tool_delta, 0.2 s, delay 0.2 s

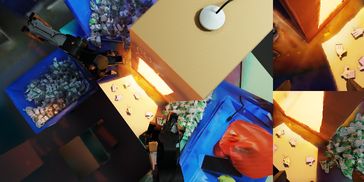R 121 673 -80, 15 78 61, 97 -1 -23, 92. L -117 817 194, 56 83 -4, -2 -3 -100, 77. Camera 974, 0 100 7, 100 0 0

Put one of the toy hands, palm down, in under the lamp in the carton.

R498474499507507493500 L492536548503486499495
